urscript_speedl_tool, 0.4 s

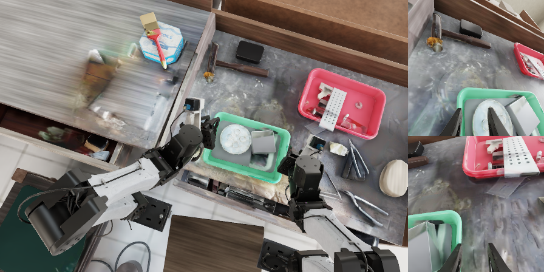R 282 864 205, 17 61 78, 92 18 -34, 32. L 24 806 287, 52 45 72, 84 -41 -35, 31. Camera 892, 0 96 28, 100 0 0

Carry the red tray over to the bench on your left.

speedl(in_tool([-0.003, 0.019, -0.001, -0.10, 0.00, -0.05]), a=5) # right
rq_move(168) # right
speedl(in_tool([-0.029, -0.022, 0.005, 0.10, -0.13, 0.00]), a=5) # left
rq_move(169) # left
